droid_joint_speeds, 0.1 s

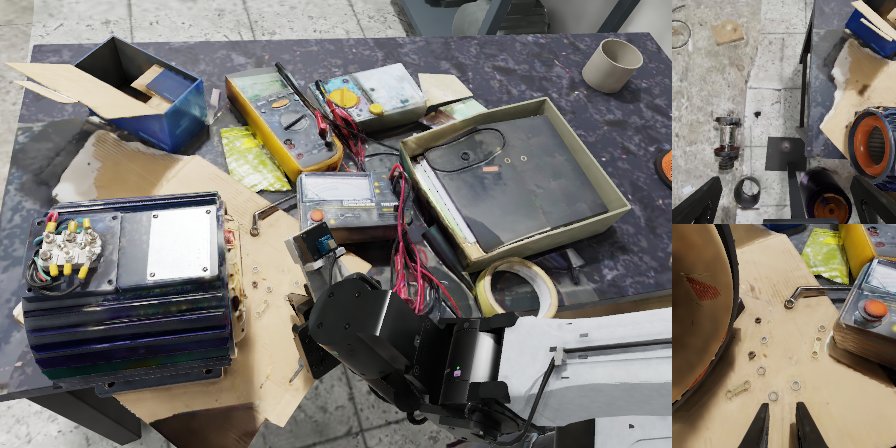R joints 56 81 21 16 26 25, 236 -77 42, 72 30 -62, 36 -93 -4, 20. L joints 12 77 97 -83 6 11, 278 342 303, 47 -1 -89, -1 -100 0, 95. Camera 37 7 555, 47 -24 -85, -26 -96 13

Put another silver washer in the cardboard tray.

[0.02, 0.02, 0.00, 0.02, 0.01, 0.01, 0.78, 0.00, 0.00, 0.00, 0.00, 0.00, 0.00, 0.00]
